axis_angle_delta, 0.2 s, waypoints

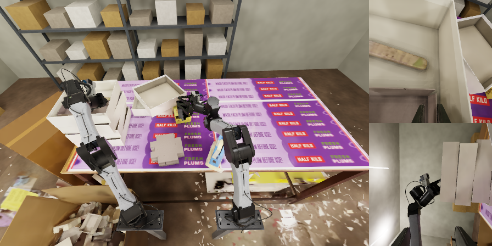R 509 45 296, 28 95 16, 5 16 -99, 49. L 523 459 299, 78 -9 -61, 11 -95 29, 15. Camera -125 6 860, 65 2 -76, 0 -100 -2

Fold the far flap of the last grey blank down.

right position: 0.0 0.0 0.0; rotation: -0.21 -0.77 -0.60 0.1; gripper: 5.0
left position: -0.4 0.0 0.5; rotation: 0.29 -0.96 0.02 0.4; gripper: 1.6
